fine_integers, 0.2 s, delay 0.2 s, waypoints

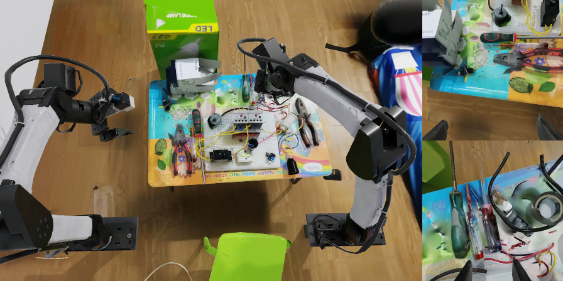R 447 -144 95, 42 -4 -91, -17 -98 -4, 37. L 315 276 160, 22 -65 -73, -97 -18 -13, 86. Camera -10 52 854, 34 -2 -94, -2 -100 1
44673,-14427,9509,-30518,2769,-6831,3676,31488,27640,15971,19748,-17249,8982,8624

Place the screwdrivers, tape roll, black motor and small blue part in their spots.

47604,-10742,8570,-30479,2076,-6911,3564,30873,31790,17147,19596,-17034,9664,8752
